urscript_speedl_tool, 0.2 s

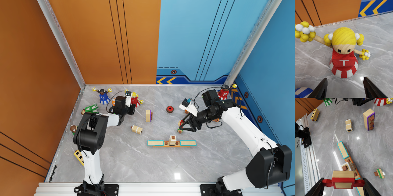R 183 679 395, -73 68 4, 40 38 83, 63. L -111 818 632, 28 52 80, 94 0 -33, 59. Camera 883, 0 77 64, 100 0 0

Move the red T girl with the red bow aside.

speedl(in_tool([0.053, 0.077, 0.072, 0.10, 0.33, -0.40]), a=5) # right
rq_move(195) # right
speedl(in_tool([0.000, 0.000, 0.000, 0.00, 0.00, 0.00]), a=5) # left
rq_move(97) # left
